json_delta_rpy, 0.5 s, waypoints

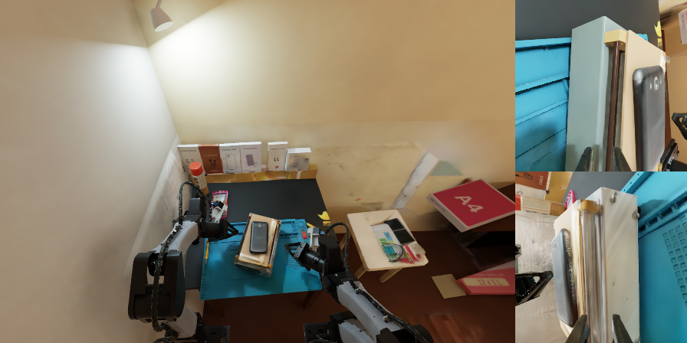R 264 -94 108, 61 64 -47, -14 -50 -85, 20. L 330 115 115, 24 -71 -66, -16 -70 70, 17. Camera -83 23 899, 69 -1 -73, -2 -100 -1

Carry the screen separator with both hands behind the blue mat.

{"right": {"position": {"x": 8.9, "y": 13.7, "z": -1.5}, "rotation": {"roll": 4.8, "pitch": -3.6, "yaw": -1.5}, "grip": 0.20}, "left": {"position": {"x": 2.2, "y": -4.1, "z": 8.0}, "rotation": {"roll": -1.9, "pitch": -2.9, "yaw": -0.7}}}
